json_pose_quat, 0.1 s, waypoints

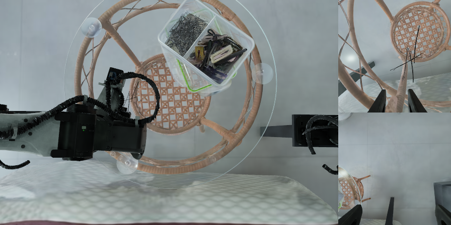R 271 -442 318, 48 0 -88, 1 -100 0, 94. L 40 148 40, 32 -4 -95, -25 -97 -4, 28. Camera -9 4 704, 7 2 -100, 1 -100 -2
{"right": {"position": [0.271, -0.442, 0.318], "rotation": [0.000, -0.969, -0.005, -0.249], "gripper": 0.094}, "left": {"position": [0.040, 0.148, 0.040], "rotation": [0.001, -0.978, 0.127, -0.164], "gripper": 0.028}}

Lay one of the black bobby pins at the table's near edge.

{"left": {"position": [0.056, 0.111, 0.027], "rotation": [-0.026, -0.984, 0.037, -0.171], "gripper": 0.030}}
